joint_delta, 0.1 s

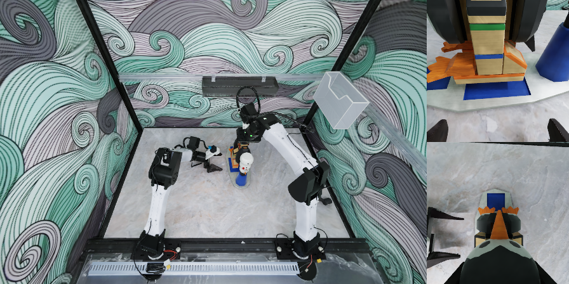R joints 30 118 125 -70 11 23, 439 -93 231, 49 6 -87, 6 -100 -3, 57. L joints -15 136 87 -7 65 53, 433 25 38, -1 -94 -34, -100 1 1, 98. Camera -138 68 869, 66 -1 -75, 0 -100 0

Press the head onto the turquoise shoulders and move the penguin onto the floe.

R512515510490507513458 L500500500500500500501
